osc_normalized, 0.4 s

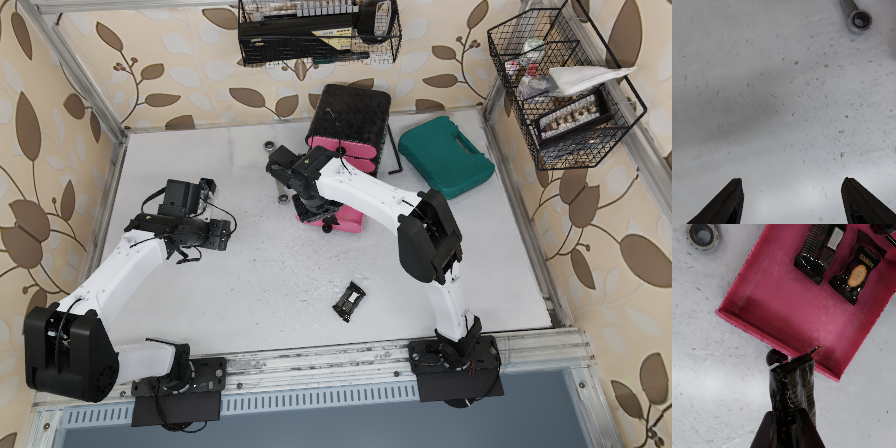R 325 -34 143, 30 -11 -95, 25 -95 19, 11. L 295 226 128, 46 -13 -88, -27 -96 0, 64. Camera -193 -37 969, 50 -3 -87, -8 -100 -1

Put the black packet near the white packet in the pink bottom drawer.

[0.284, -0.094, -0.221, -0.150, -0.049, -0.249, 0.84, 0.000, 0.000, 0.000, 0.000, 0.000, 0.000, -0.44]
